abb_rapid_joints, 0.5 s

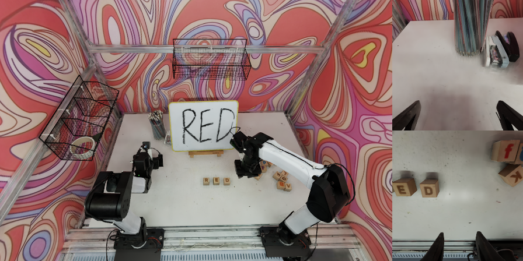R joints 34 92 74 -74 -2 33, 222 -150 123, -4 0 -100, 0 -100 0, 41. L joints -3 91 21 43 -5 1, 380 306 64, 89 7 -46, 5 -100 -5, 94. Camera -133 72 882, 64 -1 -77, -2 -100 0
T_ROB_R: MoveAbsJ [34.3,92.3,73.5,-73.9,-1.7,32.6], vmax, fine, tool0;
T_ROB_R: g_MoveTo 40.9;
T_ROB_L: MoveAbsJ [-3.5,91.0,20.5,42.8,-4.9,0.9], vmax, fine, tool0;
T_ROB_L: g_MoveTo 93.8;

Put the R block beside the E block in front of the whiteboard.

T_ROB_R: MoveAbsJ [33.3,89.6,73.5,-75.5,-0.8,32.2], vmax, fine, tool0;
T_ROB_R: g_MoveTo 41.7;
